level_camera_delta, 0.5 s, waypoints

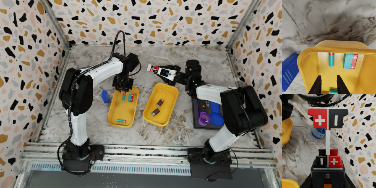R 91 677 526, -77 28 57, 32 -61 73, 44. L -116 764 462, -12 99 1, 98 12 -14, 25. Camera 842, -2 87 50, 100 2 0

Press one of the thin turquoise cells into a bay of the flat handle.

R500500500500500500486 L500545506503500498499
